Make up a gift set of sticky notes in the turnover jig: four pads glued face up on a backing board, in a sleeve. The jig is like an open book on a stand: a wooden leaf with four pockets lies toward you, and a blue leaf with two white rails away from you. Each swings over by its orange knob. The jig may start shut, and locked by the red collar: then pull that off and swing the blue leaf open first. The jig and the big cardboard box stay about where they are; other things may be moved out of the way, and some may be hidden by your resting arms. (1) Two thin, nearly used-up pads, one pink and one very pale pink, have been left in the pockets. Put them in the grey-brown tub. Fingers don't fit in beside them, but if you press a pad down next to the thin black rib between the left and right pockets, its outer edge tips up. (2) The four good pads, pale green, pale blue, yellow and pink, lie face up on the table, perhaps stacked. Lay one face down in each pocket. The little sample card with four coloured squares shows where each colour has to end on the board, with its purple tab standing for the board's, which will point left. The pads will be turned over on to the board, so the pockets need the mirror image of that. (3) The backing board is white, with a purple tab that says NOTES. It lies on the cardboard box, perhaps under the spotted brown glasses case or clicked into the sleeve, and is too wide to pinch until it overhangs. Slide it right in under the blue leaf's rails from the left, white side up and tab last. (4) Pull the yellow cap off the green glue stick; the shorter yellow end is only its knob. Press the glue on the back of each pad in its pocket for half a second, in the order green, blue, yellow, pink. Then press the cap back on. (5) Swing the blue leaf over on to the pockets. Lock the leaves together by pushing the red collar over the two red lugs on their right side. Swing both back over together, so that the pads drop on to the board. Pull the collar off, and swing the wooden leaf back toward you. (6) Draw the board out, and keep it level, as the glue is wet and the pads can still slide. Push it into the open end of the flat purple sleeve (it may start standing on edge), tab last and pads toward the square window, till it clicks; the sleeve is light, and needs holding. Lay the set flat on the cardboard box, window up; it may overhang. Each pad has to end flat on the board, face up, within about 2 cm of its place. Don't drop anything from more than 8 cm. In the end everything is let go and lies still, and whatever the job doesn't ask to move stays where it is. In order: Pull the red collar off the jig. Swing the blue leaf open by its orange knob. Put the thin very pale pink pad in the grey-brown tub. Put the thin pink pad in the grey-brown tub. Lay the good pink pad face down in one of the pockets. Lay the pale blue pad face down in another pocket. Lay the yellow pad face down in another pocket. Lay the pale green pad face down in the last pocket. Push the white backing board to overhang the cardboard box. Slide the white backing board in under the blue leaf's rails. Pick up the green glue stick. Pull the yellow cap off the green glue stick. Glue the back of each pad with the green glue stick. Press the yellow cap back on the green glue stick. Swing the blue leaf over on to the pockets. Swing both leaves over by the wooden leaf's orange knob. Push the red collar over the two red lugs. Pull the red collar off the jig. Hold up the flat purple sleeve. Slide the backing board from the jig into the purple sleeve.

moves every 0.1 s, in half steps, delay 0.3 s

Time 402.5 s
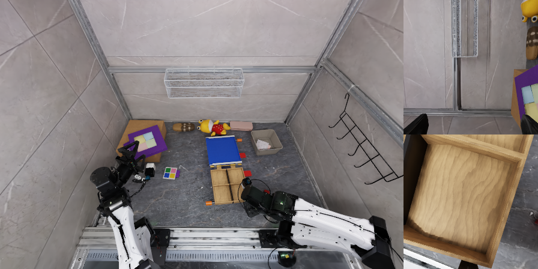C550 R553701311485592536593501536000 L434645352536501593500600499093

R476482551520502507500
R475480555522504509500
R472478558523504510500
R474476557526504510500
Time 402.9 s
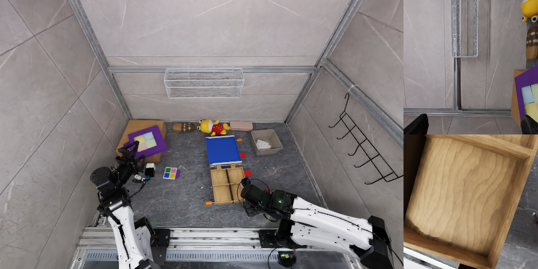C550 R553702311485593534593501538000 L434645352536501593500600499093

R472474556526504510500
R472472553525504511500
R473472551525504511500
R472472550526504513500
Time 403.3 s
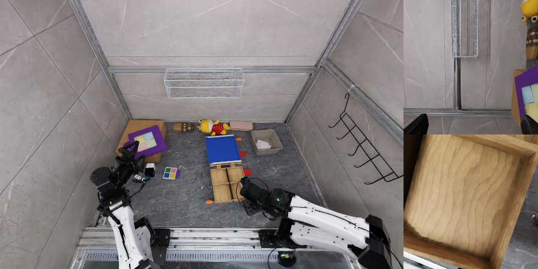C550 R553703313486593533593500538000 L434645352536501593500600499093

R473472548525504511500
R473474548525504511500
R473474548525504511500
R473474548525504511500
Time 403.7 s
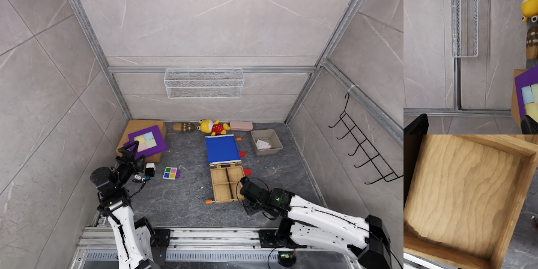C550 R553703313486593533592500538000 L434645352536501593500600499093

R473474548525504511500
R473474548525504511500
R473474548525504511500
R473474548525506511500
R473474548525506511500
R473474548525504511500
R500500500500500500500
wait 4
R501500499
R502498494
R506498484
R510494474
R514482469
R518472471
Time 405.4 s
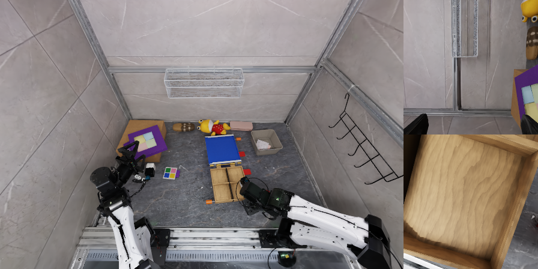C550 R553704313487593533592500538000 L434645352536501593500600499093

R519444479
R512414489
R508388497501504499540
R512386495501502496540
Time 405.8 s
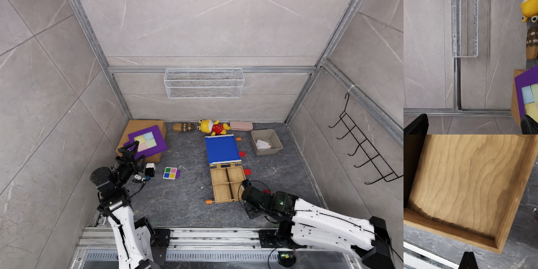C550 R554702309486593533592501539000 L434645352536501593500600499093

R518404492499502492540
R522420490496500489540
R523452489495500488540
R521472489498500490528
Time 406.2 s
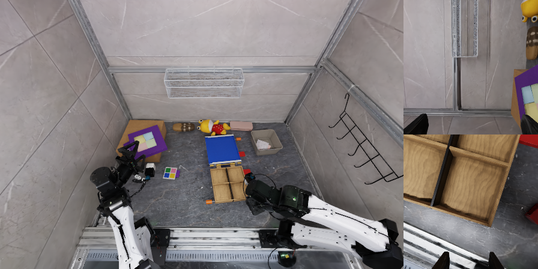C550 R552684310481592535592504538042 L434645352536501593500600499093

R518488489498500493512
R514492493
R510490495
R507488498
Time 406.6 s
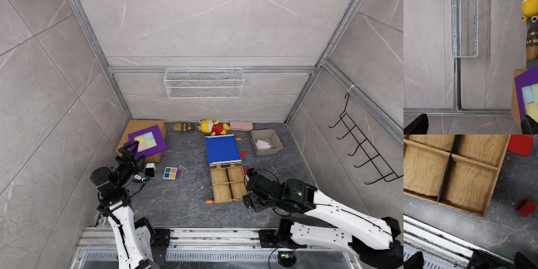C550 R553677309485593533593501538090 L434645352536501593500600499093

R507488498
R504488498
R503492500
R501496499
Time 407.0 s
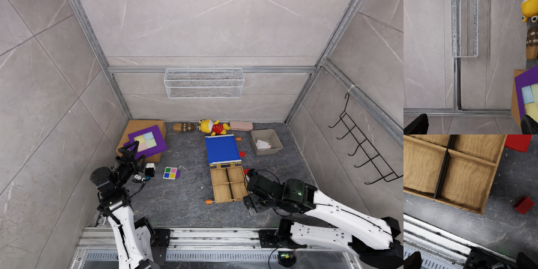C550 R554677308487594533593500537092 L434645352536501593500600499093

hold
hold
hold
hold
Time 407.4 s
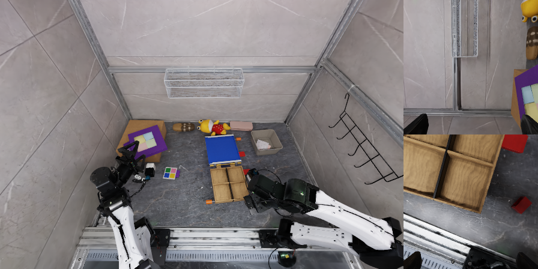C550 R555676308487593533593500537092 L434645352536501593500600499093

hold
hold
hold
hold
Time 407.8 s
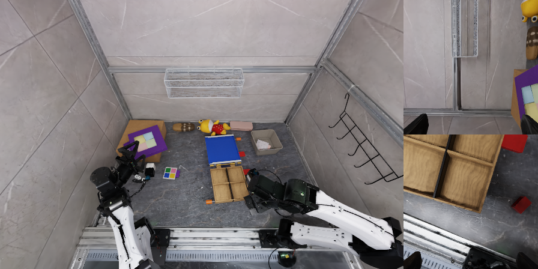C550 R555676308487593533593500537092 L434645352536501593500600499093

hold
hold
hold
hold
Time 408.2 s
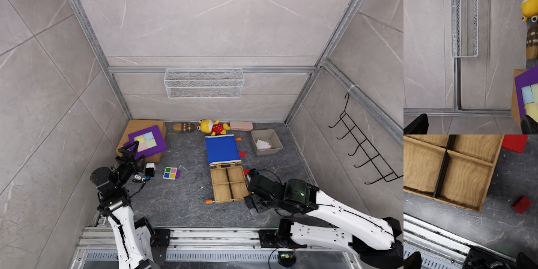C550 R555676308487593533593500537092 L434645352536501593500600499093

hold
hold
hold
hold
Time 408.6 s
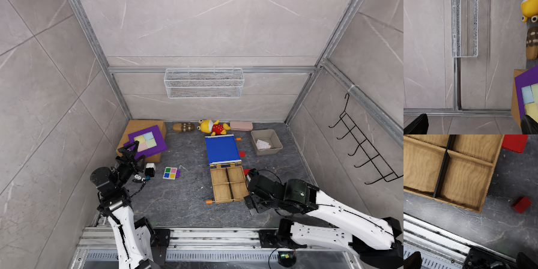C550 R555676308487593533593500537092 L434645352536501593500600499093

done
